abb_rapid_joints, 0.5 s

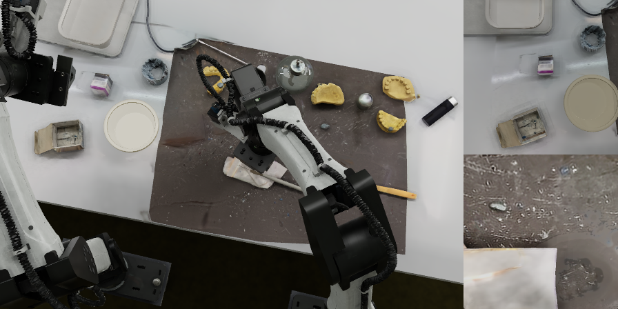R joints 38 113 77 -55 0 -31, 278 -6 26, -2 -1 -100, 93 -37 -1, 29. L joints 34 81 102 -87 16 31, 261 339 310, 47 -1 -88, -2 -100 0, 94. Camera 4 -10 1101, 23 5 -97, 22 -98 0
T_ROB_R: MoveAbsJ [37.8,113.1,76.8,-55.1,0.1,-30.9], vmax, fine, tool0;
T_ROB_R: g_MoveTo 29.3;
T_ROB_L: MoveAbsJ [33.7,81.1,102.3,-87.1,15.5,31.2], vmax, fine, tool0;
T_ROB_L: g_MoveTo 94.0;

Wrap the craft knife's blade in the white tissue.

T_ROB_R: MoveAbsJ [37.6,113.4,75.2,-53.0,0.1,-31.6], vmax, fine, tool0;
T_ROB_R: g_MoveTo 24.2;
